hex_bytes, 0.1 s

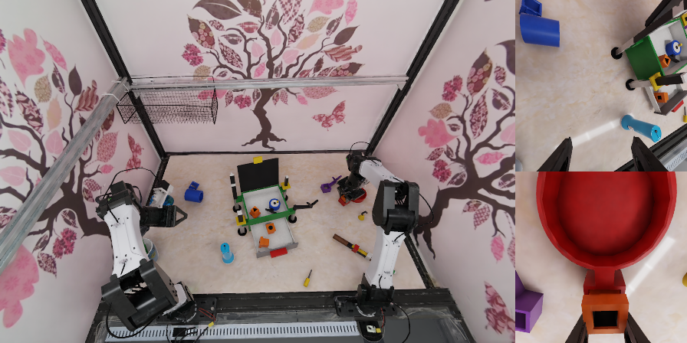R 390 842 546, 0 100 3, 51 3 -86, 33. L -285 683 369, 45 79 41, 89 -40 -22, 54. Camera 888, -1 77 64, 100 1 0

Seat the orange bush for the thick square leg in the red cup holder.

8047FF823800800800FFF8008008008008008006C9
